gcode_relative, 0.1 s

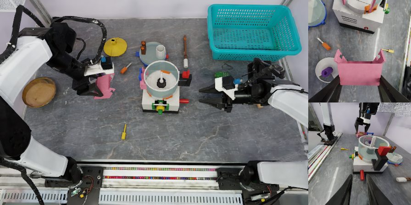R 260 -147 134, 10 96 -25, 99 -8 7, 30. L 306 218 124, -5 -44 -90, -98 -14 12, 71. Camera 5 -2 693, 38 3 -92, 1 -100 -3

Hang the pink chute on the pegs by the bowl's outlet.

T1 G91 G1 X0.0 Y0.0 Z0.0 A0.0 B0.0 C0.0 S30.8
T2 G91 G1 X3.0 Y-10.6 Z-0.6 A-2.0 B-1.0 C-1.2 S29.6
